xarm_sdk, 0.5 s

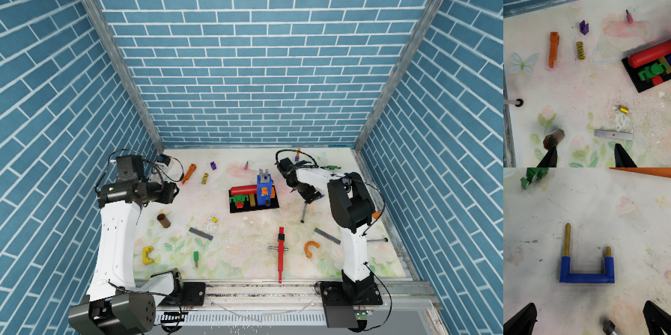R 407 -232 65, 28 -57 -77, -90 -44 0, 94. L 280 322 263, 60 -15 -79, -24 -97 0, 48. Camera -123 35 861, 64 0 -77, 0 -100 -1
right.set_servo_cartesian([406.9, -231.8, 65.3, -179.9, -39.6, -64.0])
right.set_gripper_position(850)
left.set_servo_cartesian([279.9, 322.1, 263.0, -180.0, -38.1, -14.2])
left.set_gripper_position(433)

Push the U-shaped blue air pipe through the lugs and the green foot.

right.set_servo_cartesian([404.4, -226.2, 55.2, -181.0, -44.3, -64.6])
left.set_gripper_position(441)
